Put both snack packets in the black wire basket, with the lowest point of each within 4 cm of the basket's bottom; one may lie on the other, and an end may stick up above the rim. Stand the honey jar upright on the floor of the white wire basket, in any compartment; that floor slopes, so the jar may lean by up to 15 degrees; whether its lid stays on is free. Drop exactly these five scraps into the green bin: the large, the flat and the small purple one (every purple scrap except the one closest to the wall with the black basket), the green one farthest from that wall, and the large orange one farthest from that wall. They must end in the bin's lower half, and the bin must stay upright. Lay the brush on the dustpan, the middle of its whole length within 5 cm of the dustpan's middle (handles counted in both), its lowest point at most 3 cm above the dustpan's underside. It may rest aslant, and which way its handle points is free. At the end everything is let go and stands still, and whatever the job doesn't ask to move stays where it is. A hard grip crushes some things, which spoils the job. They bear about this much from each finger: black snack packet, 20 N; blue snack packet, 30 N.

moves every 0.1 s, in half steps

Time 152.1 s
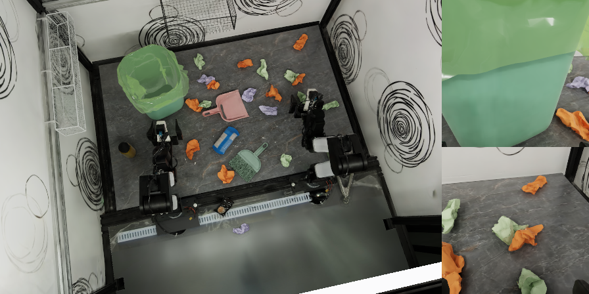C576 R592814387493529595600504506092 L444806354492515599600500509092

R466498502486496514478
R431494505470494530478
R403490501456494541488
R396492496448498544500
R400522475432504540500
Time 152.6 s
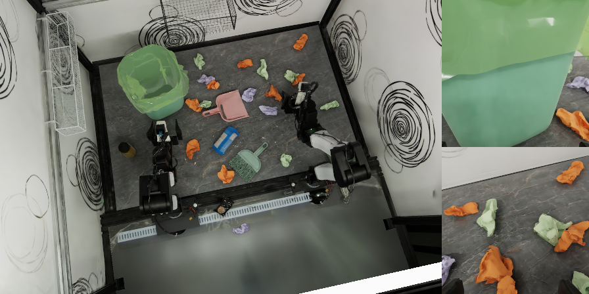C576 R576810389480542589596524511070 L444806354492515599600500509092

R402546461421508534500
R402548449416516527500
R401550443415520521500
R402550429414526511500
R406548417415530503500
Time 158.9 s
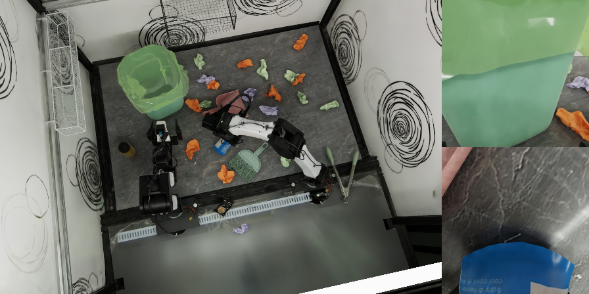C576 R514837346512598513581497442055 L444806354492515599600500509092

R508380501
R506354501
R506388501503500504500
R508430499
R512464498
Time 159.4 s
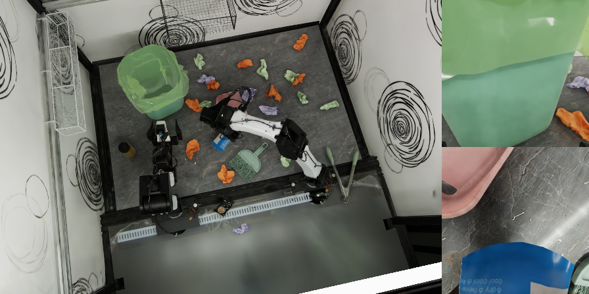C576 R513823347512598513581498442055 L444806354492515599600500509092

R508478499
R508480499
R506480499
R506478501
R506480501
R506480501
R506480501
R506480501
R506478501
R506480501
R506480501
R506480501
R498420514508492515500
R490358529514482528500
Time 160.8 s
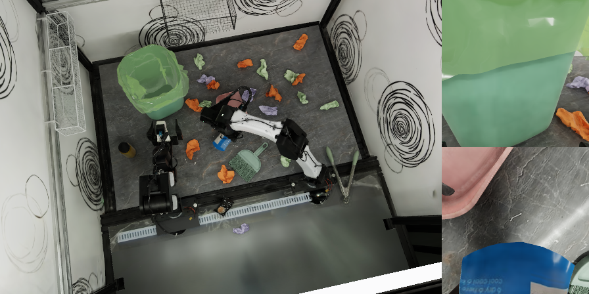C576 R513821347512598513582498443055 L444806354492515599600500509092

R464318560528472548500
R439298585542464564500
R437318593550458563500
R437346593555454556500
R437360595560454550500
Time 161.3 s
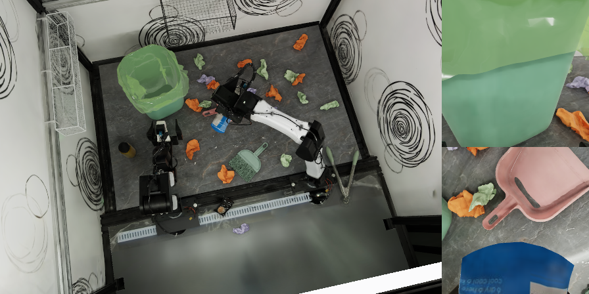C576 R507792362478592533587534464055 L444806354492515599600500509092

R439362593566456549500
R448358590571458546500
R452348587577460544500
R457332585583464545500
R461320584589466546500
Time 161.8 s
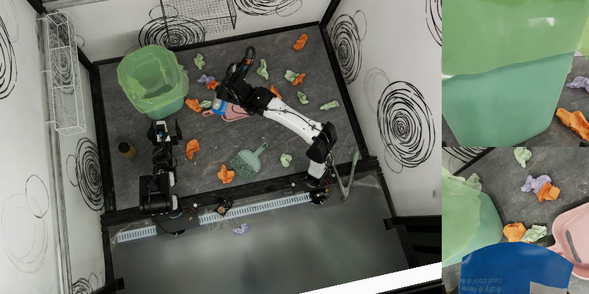C576 R503778378455572553584554499055 L444806354492515599600500509092

R470310579593472542500
R476300574597474543500
R485294567602480539500
R496288560604484538500
R505284551606488534500
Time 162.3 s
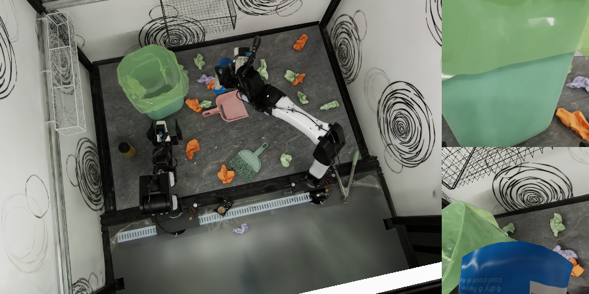C576 R503761393442538572577553534055 L444806354492515599600500509092

R514280544607492532500
R524278533607498530500
R533276524609502530500
R540284517610506526500
R545294512608512524500
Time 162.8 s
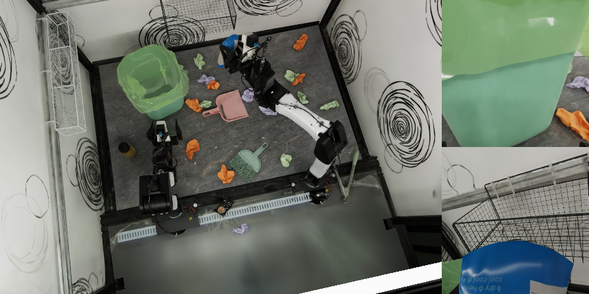C576 R508738405443495582576533555055 L444806354492515599600500509092

R543304512606516522500
R536322515603520517500
R522328529599524517500
R518318535599526517500
R497336542583520517500
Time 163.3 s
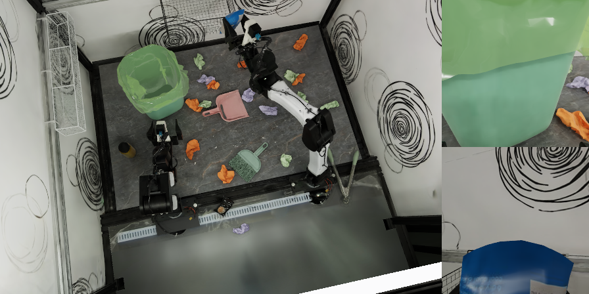C576 R510719419455457578585507553055 L444806354492515599600500509092

R478368546563514512500
R467410534541506509500
R462446527526500503500
R470470512514496500500
R480474501512494502500
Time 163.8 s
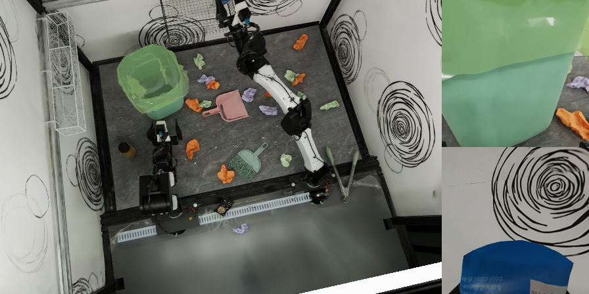C576 R503710431461443572588500548055 L444806354492515599600500509092

R487502504500502500500
R493524509494508499500
R496550518486516496500
R498572530480522495500
R495564524482520496500
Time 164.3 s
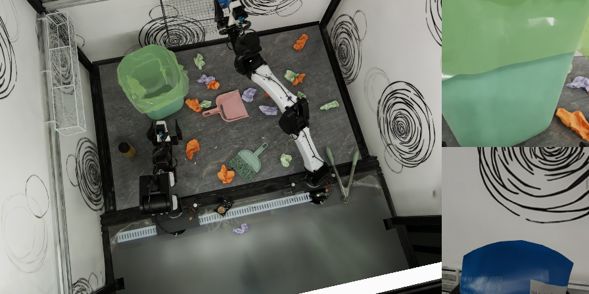C576 R503722438465456582592499539055 L444806354492515599600500509092

R494542511488516498500
R480528497494504499500
R469524492496496499500
R472510486502492502500
R478498485505492505500
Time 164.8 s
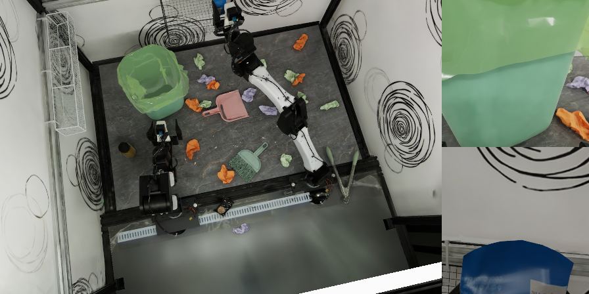C576 R501730441467465588594497534055 L444806354492515599600500509092

R484486484507492509500
R486486484507492509500
R484486484507492509500
R484486484507492509500
R484486484507492509500
R486486484507492509500
R486486484507492509500
R486486486507494509500
R488486486507494507500
R490486487507494507500
